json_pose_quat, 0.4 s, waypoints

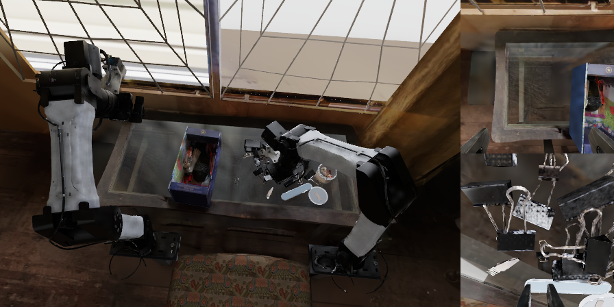R 239 -111 50, -2 -3 -100, 53 -85 1, 17. L 279 355 310, 48 1 -88, -1 -100 -2, 95. Camera -141 46 867, 50 3 -87, 8 -100 2
{"right": {"position": [0.239, -0.111, 0.050], "rotation": [0.009, 0.961, 0.277, -0.015], "gripper": 0.017}, "left": {"position": [0.279, 0.355, 0.310], "rotation": [0.007, -0.969, 0.005, -0.246], "gripper": 0.095}}

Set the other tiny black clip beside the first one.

{"right": {"position": [0.244, -0.107, 0.042], "rotation": [-0.002, 0.960, 0.280, -0.007]}}
